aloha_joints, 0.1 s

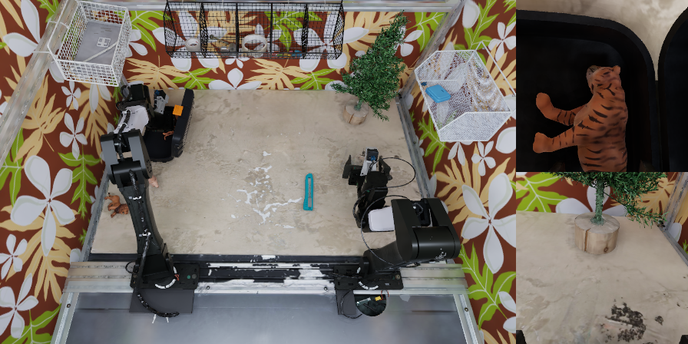R joints 2 85 11 62 12 -3, 355 -325 112, 96 -18 -22, -16 -98 10, 91. L joints 12 136 109 -37 20 10, 558 360 36, 46 -25 -85, -13 -97 22, 40. Camera -170 25 980, 48 0 -88, 0 -100 0
[0.214, 2.380, 1.910, -0.648, 0.355, 0.175, 0.44, 0.028, 1.480, 0.186, 1.078, 0.217, -0.056, 1.00]

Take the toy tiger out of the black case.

[0.205, 2.414, 1.941, -0.617, 0.325, 0.148, 0.42, 0.028, 1.480, 0.186, 1.078, 0.217, -0.056, 1.00]
